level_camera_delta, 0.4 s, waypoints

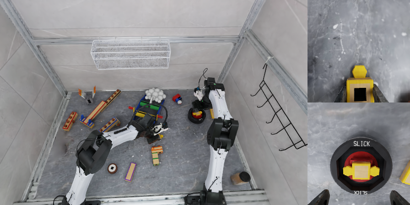R 310 812 576, -5 98 17, 96 0 28, 77. L 43 896 427, 54 82 18, 34 -1 -94, 31. Camera 912, 2 79 61, 100 -2 0

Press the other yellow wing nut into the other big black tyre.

R500501500500500500501 L498502500500499501469
